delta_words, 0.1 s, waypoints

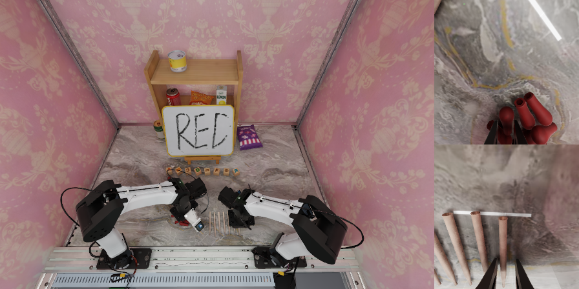R 93 861 249, 1 100 -1, 100 -1 4, 20. L -142 854 287, -1 100 -1, -72 -1 -70, 18. Camera 874, 0 78 63, 100 1 0

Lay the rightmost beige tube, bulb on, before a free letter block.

R left 1 down 4 tipnear 1 close 8 L left 4 down 11 tipaway 0 close 9
